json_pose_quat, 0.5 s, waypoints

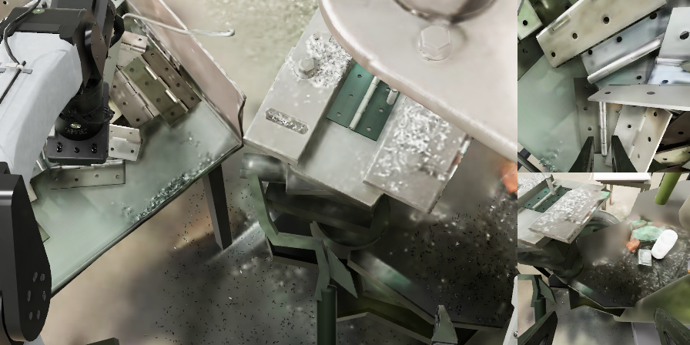R 187 -171 694, 83 3 -56, 4 -100 1, 92. L 353 301 548, -6 19 -98, 98 21 -2, 18. Camera 62 27 1297, 37 6 -93, 16 -99 0
{"right": {"position": [0.187, -0.171, 0.694], "rotation": [0.004, -0.883, -0.022, -0.469], "gripper": 0.092}, "left": {"position": [0.353, 0.301, 0.548], "rotation": [0.085, -0.625, -0.774, -0.056], "gripper": 0.018}}

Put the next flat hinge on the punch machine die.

{"left": {"position": [0.350, 0.306, 0.513], "rotation": [0.094, -0.623, -0.775, -0.060], "gripper": 0.017}}
